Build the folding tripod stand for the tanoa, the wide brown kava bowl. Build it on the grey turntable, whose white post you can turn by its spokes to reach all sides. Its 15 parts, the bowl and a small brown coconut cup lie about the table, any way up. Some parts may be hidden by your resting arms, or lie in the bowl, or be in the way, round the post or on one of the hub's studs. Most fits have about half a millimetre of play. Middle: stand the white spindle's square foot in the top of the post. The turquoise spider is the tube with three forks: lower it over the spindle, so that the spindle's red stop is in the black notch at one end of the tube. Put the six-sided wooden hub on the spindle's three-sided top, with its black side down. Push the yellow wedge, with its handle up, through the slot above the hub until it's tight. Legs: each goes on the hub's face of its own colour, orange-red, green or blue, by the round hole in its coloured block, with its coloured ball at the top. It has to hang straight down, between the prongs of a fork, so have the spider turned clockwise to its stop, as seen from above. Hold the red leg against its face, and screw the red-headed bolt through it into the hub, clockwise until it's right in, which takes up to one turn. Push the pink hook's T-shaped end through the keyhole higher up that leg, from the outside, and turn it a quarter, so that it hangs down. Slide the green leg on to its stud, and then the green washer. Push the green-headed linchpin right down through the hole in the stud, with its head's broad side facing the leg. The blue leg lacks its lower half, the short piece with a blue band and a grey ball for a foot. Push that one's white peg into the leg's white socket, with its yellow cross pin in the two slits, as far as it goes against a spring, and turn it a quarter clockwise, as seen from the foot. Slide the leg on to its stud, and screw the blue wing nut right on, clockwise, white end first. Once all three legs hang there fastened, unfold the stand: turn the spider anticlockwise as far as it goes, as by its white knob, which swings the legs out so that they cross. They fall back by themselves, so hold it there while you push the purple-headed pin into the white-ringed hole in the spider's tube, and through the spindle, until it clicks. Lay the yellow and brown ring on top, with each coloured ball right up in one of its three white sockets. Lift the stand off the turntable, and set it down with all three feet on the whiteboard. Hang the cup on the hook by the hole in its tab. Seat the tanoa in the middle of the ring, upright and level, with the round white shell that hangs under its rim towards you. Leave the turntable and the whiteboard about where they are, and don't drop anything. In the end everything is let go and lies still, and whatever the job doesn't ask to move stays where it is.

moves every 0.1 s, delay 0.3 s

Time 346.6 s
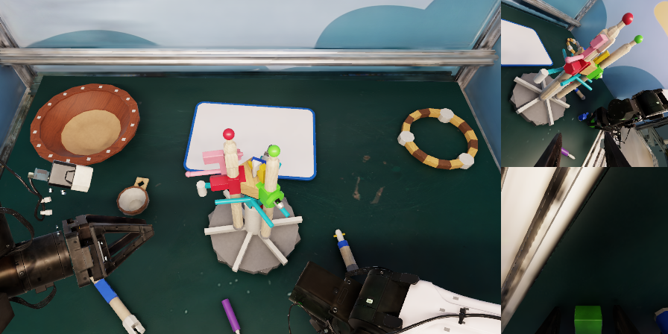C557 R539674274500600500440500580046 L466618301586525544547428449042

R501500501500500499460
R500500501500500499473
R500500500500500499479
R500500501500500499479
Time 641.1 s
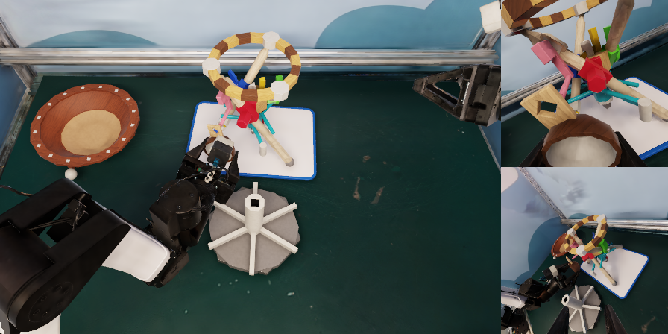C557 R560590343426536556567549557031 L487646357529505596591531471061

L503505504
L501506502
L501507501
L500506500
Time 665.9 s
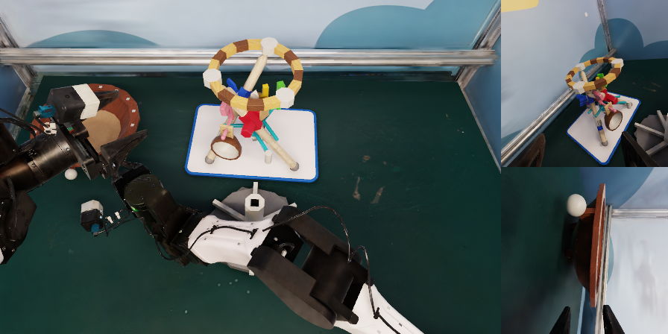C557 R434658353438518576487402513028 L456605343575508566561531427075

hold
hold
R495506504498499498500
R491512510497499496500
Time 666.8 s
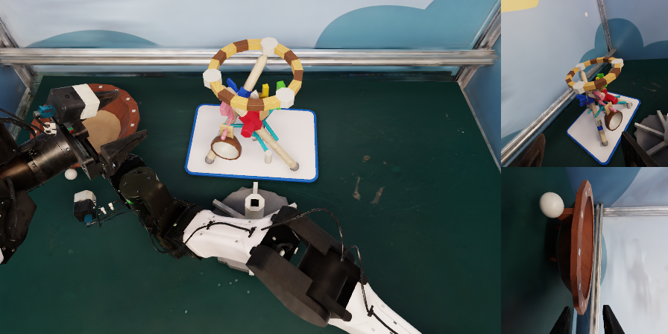C557 R432655356438514577491401511028 L456605343575508566561531427075

R494514504496498496500
R494512504497498497500
R495513503497498497500
R494513503497498497500
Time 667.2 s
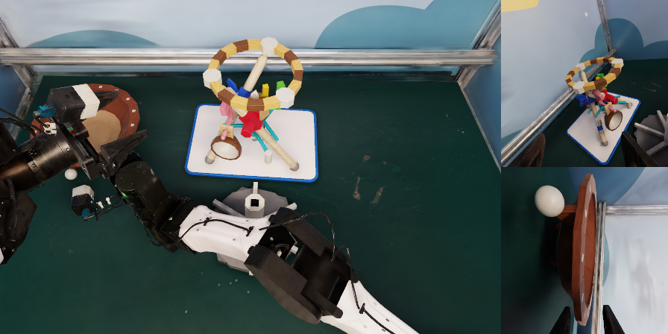C557 R429656360439515578491401511028 L456605343575508566561531427075

R494512504497498498500
R495511504497498498500
R498512502497498497500
R499512500497499497500
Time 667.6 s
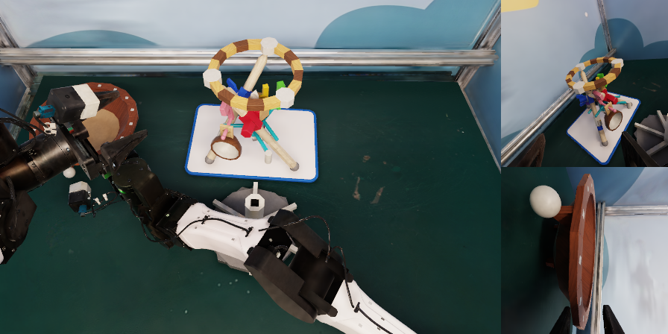C557 R428656362438514578491401511028 L456605343575508566561531427075

R500512499497499497500
R500512499497499497500
R500512499497499497500
R500511499497499498500
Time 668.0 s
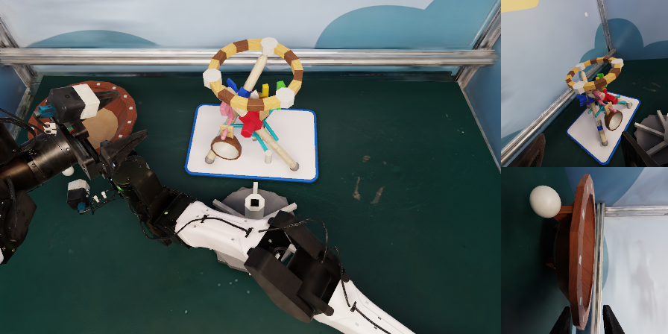C557 R427656363438514577492401511028 L456605343575508566561531427075

R499508499
R499504499
hold
R499497499
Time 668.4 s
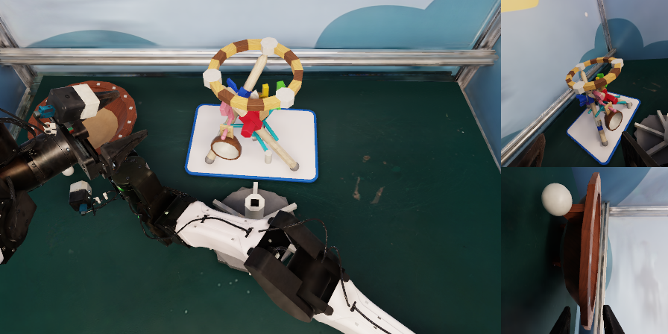C557 R427658363438517577489401513028 L456605343575508566561531427075

R499496499
R499496500
R499496500
R499496500
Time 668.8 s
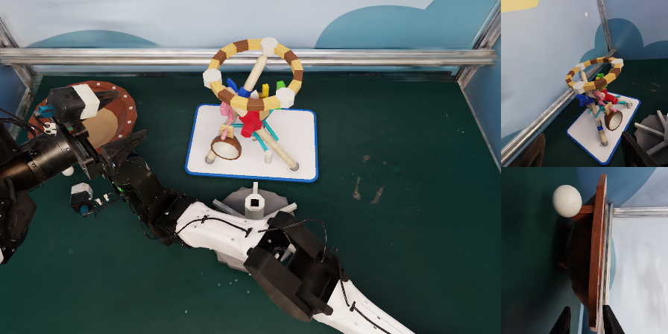C557 R427660362438518576489402514028 L456605343575508566561531427075

hold
hold
hold
R497500500
R494500500
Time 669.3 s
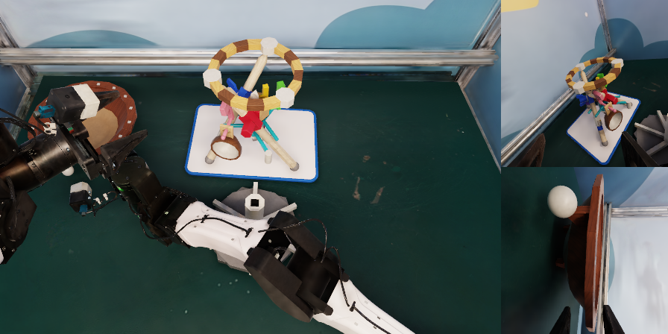C557 R427659362438517576489402514028 L456605343575508566561531427075

R492502500500501499500
R495507499
R499511499498501497500
R500510498498501497500
R500507498
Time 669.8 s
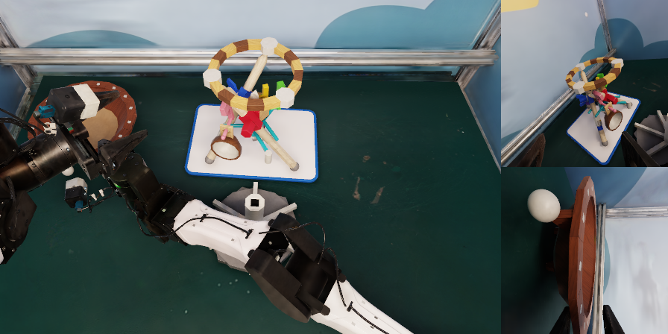C557 R425656364438515577491401512028 L456605343575508566561531427075

R500506498
R500506498
R499505498
R499505498
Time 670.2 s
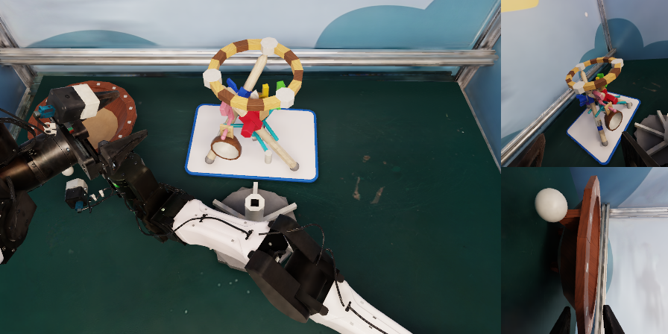C557 R425658364438517576490401513028 L456605343575508566561531427075

R500504498
R499502498
hold
hold
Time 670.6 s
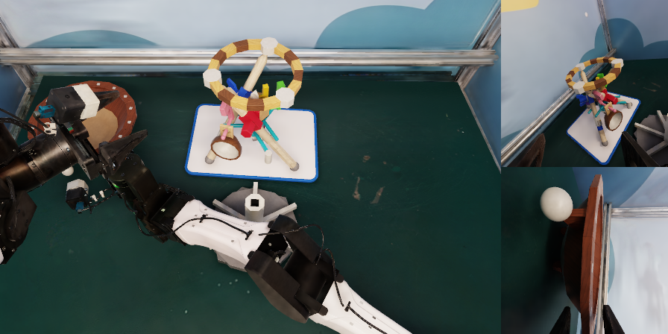C557 R425659364438518577489402514028 L456605343575508566561531427075

hold
hold
hold
R501500500500500500471
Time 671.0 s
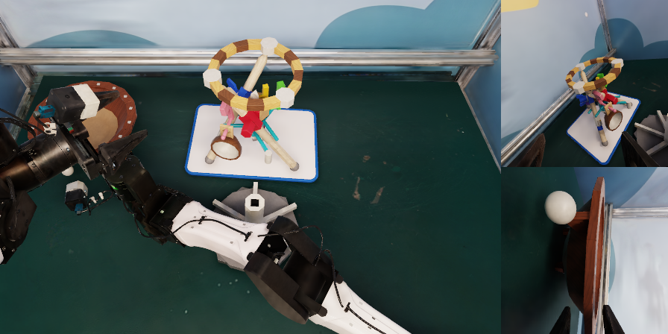C557 R425659363439518577489402514028 L456605343575508566561531427075

R500500500500500500471
R500500500500500500489
R501502500500500499492
R501501500500500499492
R501501500500500499492
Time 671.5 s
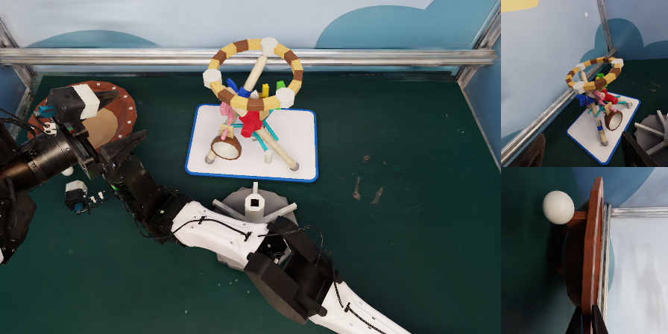C557 R425659363438517577489402514008 L456605343575508566561531427075

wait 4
L500499492495497498500
L499498484491494496500
L500492472488492493500
L500489466487491492500
L501493470486492492500
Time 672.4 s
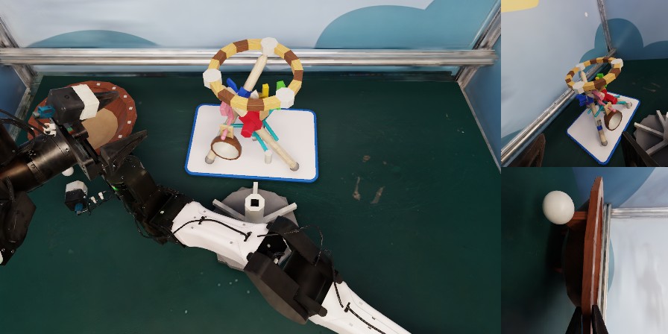C557 R425659363438517577489401513008 L456604341574508567562530428075

L501494471487492492500
L501495472487493492500
L502493471489493492500
R500502500 L503488470491494492500
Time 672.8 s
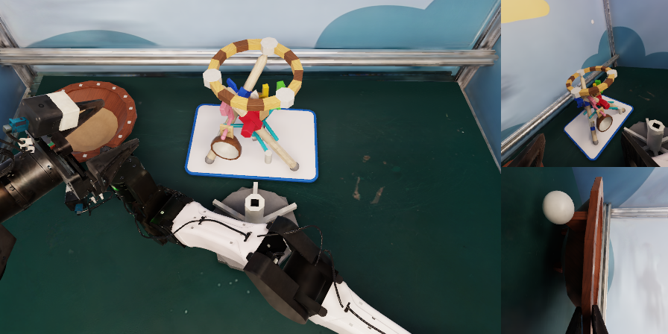C557 R425659363438517577489401513008 L456596330569506572569525432075

R501503500 L503486470493494492500
R501504500499500498492 L502486475493495493500
R501493500 L502483478495496493500
R501482499498500497492 L502480480497497494500
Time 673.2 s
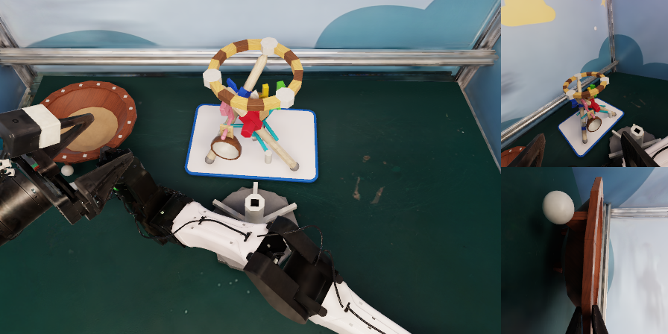C557 R425659363438517577489401513008 L457591319566504575574517435075

R503468500499500498492 L501486487498498495500
R505455501 L500492495497498497500
R506446502501500502492 L499497501497498498500
R511437503502499504492 L500497501497499499500
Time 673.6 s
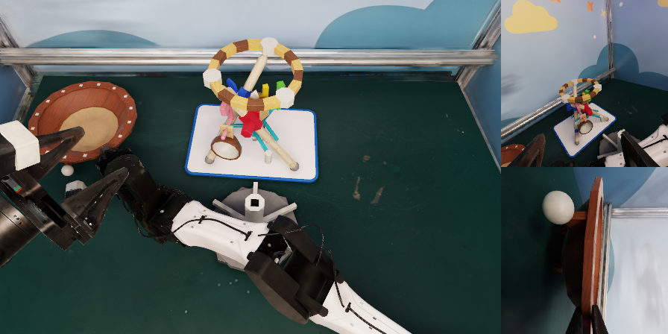C557 R425658363439519577487402514008 L459585310565500576576513436075

R514428502504499507492 L500495501
R517419502505498508492 L501494500
R511425505506499510492 L501495501
R514421506508499512492 L501498501
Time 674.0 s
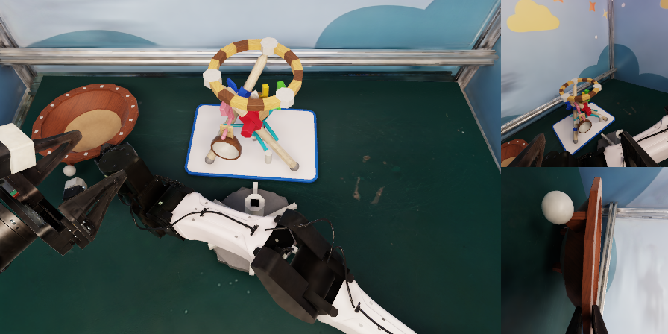C557 R428654361440527576480404519008 L458585309563501577577511437075

R517419504508499512493
R513426503508498512493
R505427505509498514493
R507420506511498515493
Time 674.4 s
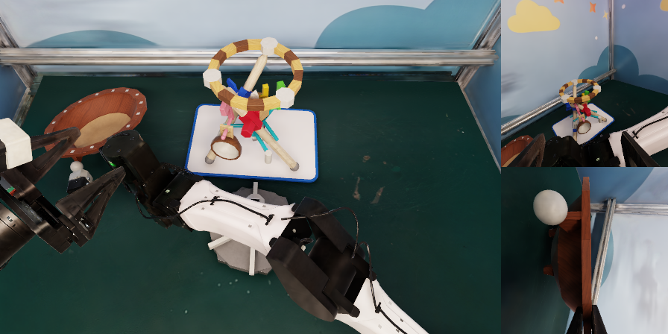C557 R434647361441532575477405522007 L459583310563501577577510437075

R503423505511498515493
R501421505511498516493
R496422507512499517493
R495425506512499517493
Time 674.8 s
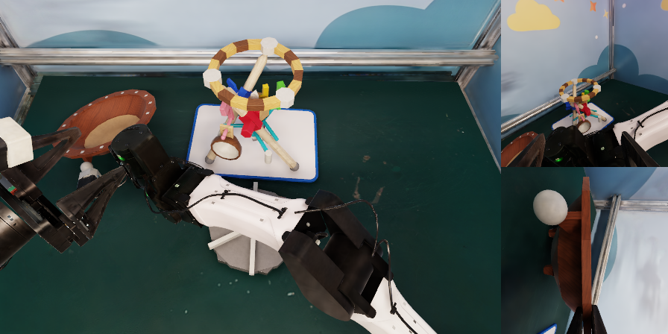C557 R438646360442536573473407525007 L459584310563501577577510437075

R494425506512499517493
R494424506513499518493
R494426506513499517493
R505423505512499516493
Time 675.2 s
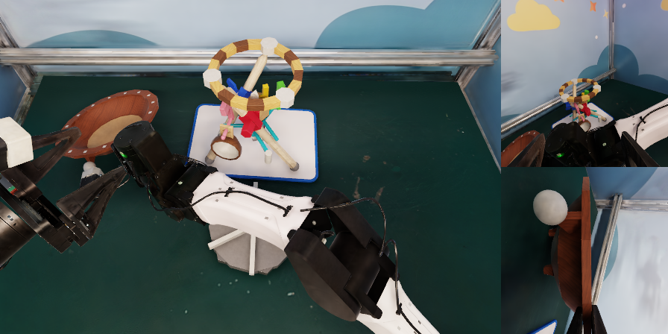C557 R440645360443537573472407525007 L459584310563501577577510437075

R516426504510499514493
R524437502507499510493
R530453500505499507493
R530470499502499503493
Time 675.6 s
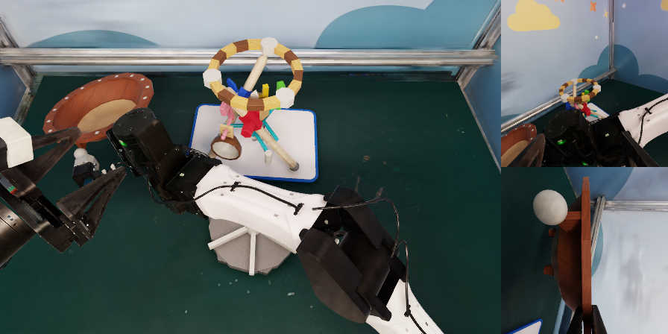C557 R440631360439529574479404520007 L459584310563501577577510437075

R528484497
R527489497500497500493
R528490496499497499493
R529489496499497499493
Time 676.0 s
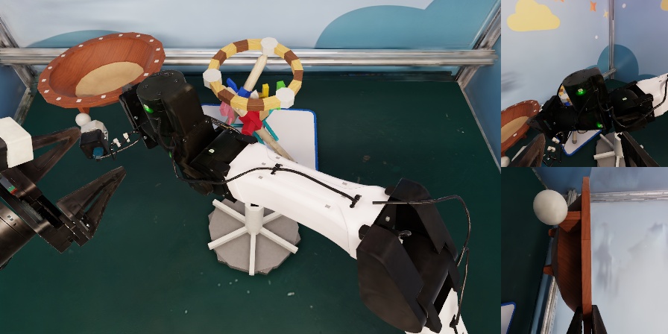C557 R451610361438521576486402516007 L459584310563501577577510437075

R531486496499497499493
R531486496499497499493
R530488495499496499493
R531491496499496499493
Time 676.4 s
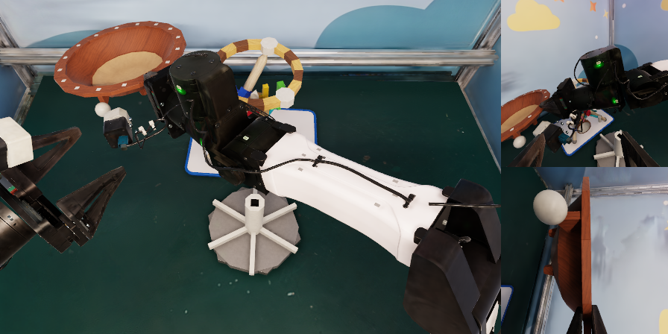C557 R462603360437522575486402516007 L459584310563501577577510437075

R530495496498496499493
R530498496498496498493
R530499496498496498493
R530499496498495499493
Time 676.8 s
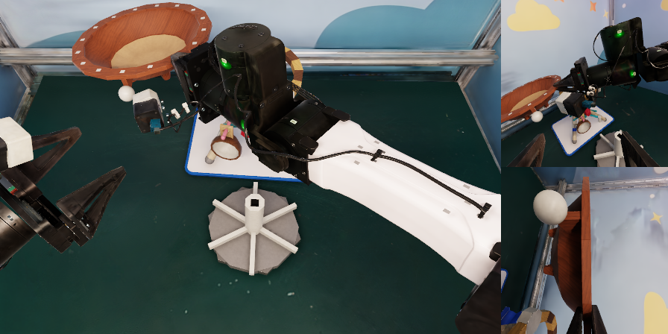C557 R475592359436521574486402515007 L459584310563501577577510437075

R530499496498495499493
R530500497499495499493
R531501497499495499493
R530503497499495499493
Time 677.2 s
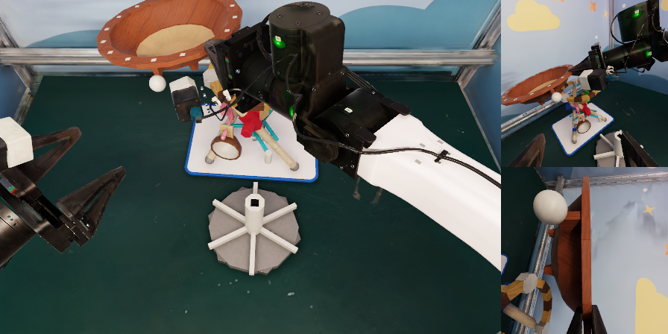C557 R488586357435521573486402516007 L459584310563501577577510437075

R531505498499495500493
R531507499499495500493
R530510500500495500493
R530517503500496500493
